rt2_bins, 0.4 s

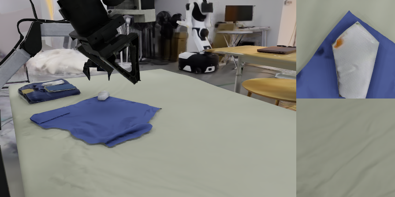R 276 -392 316, 50 1 -87, 3 -100 0, 92. L 500 384 122, 17 34 -93, 88 -48 -1, 91. Camera 103 -792 402, 48 83 -30, 87 -50 0

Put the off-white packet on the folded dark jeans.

0 128 128 128 128 128 128 0 128 128 128 128 128 128 1
